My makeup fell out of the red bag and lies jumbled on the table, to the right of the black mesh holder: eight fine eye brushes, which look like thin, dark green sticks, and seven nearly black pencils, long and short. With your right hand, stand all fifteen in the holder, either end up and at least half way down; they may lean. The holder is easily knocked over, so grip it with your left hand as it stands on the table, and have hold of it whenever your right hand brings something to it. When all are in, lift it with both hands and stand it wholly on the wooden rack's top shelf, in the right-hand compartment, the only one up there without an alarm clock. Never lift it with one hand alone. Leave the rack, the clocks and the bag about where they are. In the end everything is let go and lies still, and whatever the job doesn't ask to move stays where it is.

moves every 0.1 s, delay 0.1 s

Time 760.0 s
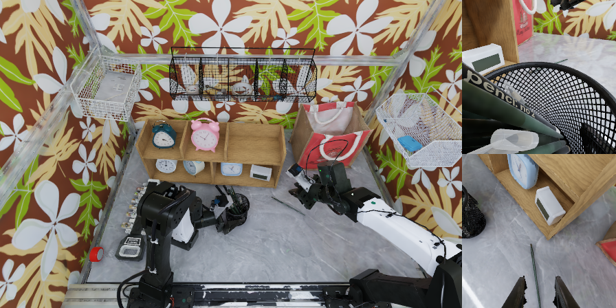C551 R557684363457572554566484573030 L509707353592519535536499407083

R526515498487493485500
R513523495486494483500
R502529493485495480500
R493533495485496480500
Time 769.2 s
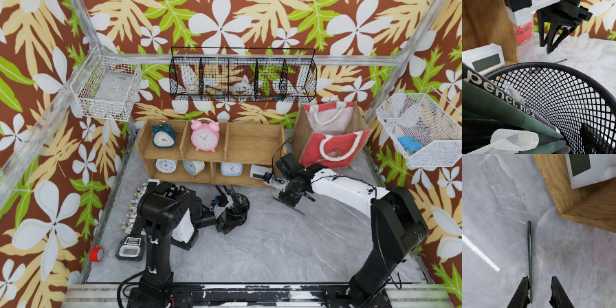C551 R555706367498595530552475582023 L509707353592519535536499407083

R505515501503499495500
R505515501503499495500
R506516501502499495500
R506515501502499495500
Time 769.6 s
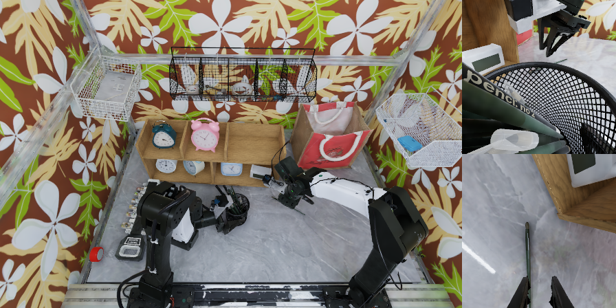C551 R555708367500594534551471581023 L509707353592519535536499407083

R505516500501499496500
R505518499500499496500
R505519499499499496500
R505520498498499496500
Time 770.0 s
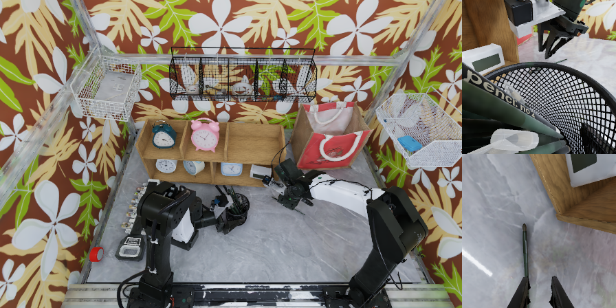C551 R555710368500593536552469580023 L509707353592519535536499407083

R505521498498499497500
R505521497498499497500
R505521497498499497500
R505521497498499497500
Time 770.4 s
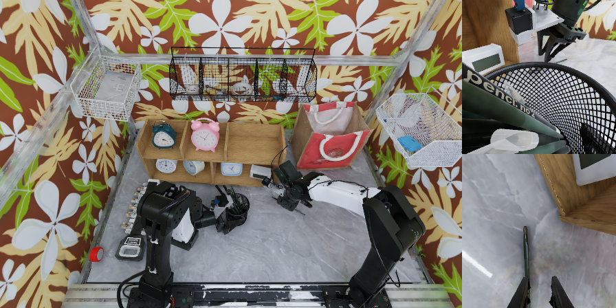C551 R555712368501593536552469580023 L509707353592519535536499407083

R505520497498499497500
R505520497498499496500
R505520497498499497500
R505521497498499496500
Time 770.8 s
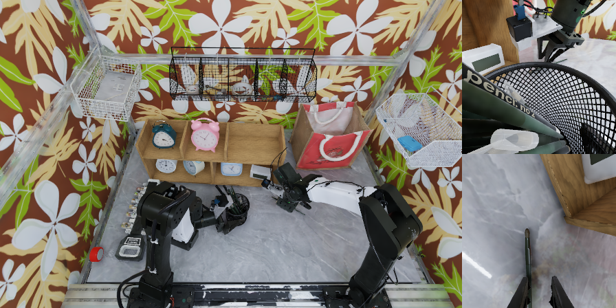C551 R555715368500593537552468580023 L509707353592519535536499407083

R506521496498499496500
R506521496498499496500
R506522496498499497500
R506524495497499496500
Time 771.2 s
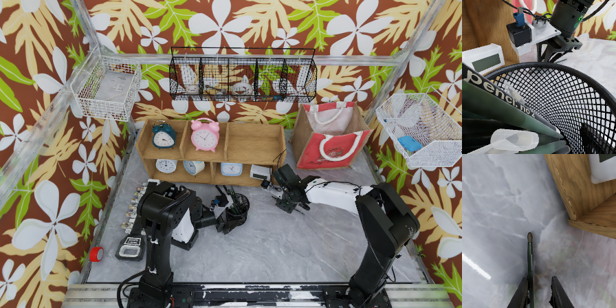C551 R555717369500593537552468579023 L509707353592519535536499407083

R500500500500500500500
R500500500
hold
hold
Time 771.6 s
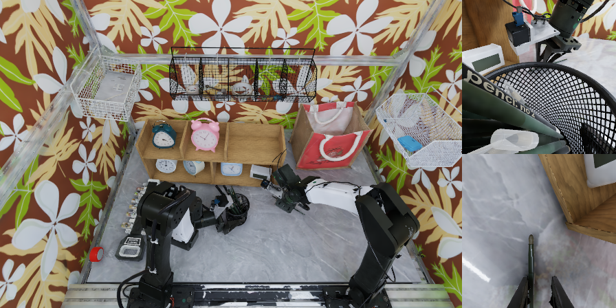C551 R555717370500592539552467579023 L509707353592519535536499407083

R501503499500500500485
R501504499500500500485
R501504499500500500491
R501504499
